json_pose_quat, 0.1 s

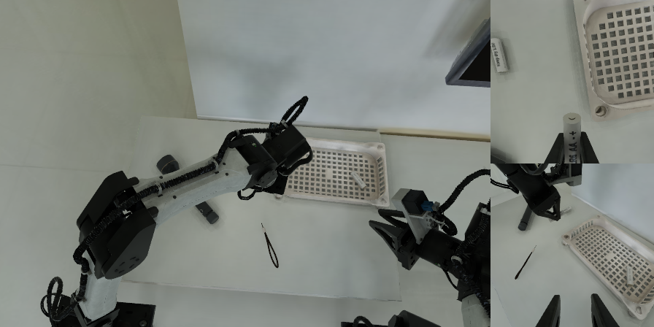R 210 -236 197, 56 68 -48, 76 -65 -1, 28. L 328 -15 95, 37 -9 -92, -18 -98 2, 14. Camera -45 18 874, 46 2 -89, 8 -100 2
{"right": {"position": [0.210, -0.236, 0.197], "rotation": [0.221, -0.781, -0.358, -0.462], "gripper": 0.028}, "left": {"position": [0.328, -0.015, 0.095], "rotation": [0.029, 0.977, -0.089, 0.192], "gripper": 0.014}}

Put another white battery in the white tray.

{"right": {"position": [0.209, -0.236, 0.197], "rotation": [0.221, -0.781, -0.358, -0.461]}, "left": {"position": [0.357, -0.056, 0.084], "rotation": [0.023, 0.970, -0.111, 0.216], "gripper": 0.009}}
